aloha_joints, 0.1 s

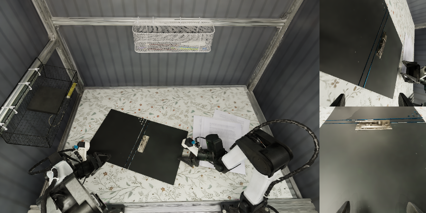R joints 25 105 21 49 -38 -22, 260 -62 30, 31 84 -45, 93 -36 -3, 65. L joints 43 69 27 -48 58 18, 206 302 93, 57 -62 -53, 12 -58 81, 64. Camera -120 61 880, 63 -2 -78, -2 -100 0
[0.752, 1.206, 0.479, -0.843, 1.016, 0.312, 0.67, 0.436, 1.830, 0.363, 0.856, -0.666, -0.389, 0.68]

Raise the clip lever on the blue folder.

[0.558, 1.028, 0.439, -0.830, 0.832, 0.147, 0.61, 0.559, 1.837, 0.452, 0.829, -0.536, -0.311, 0.67]
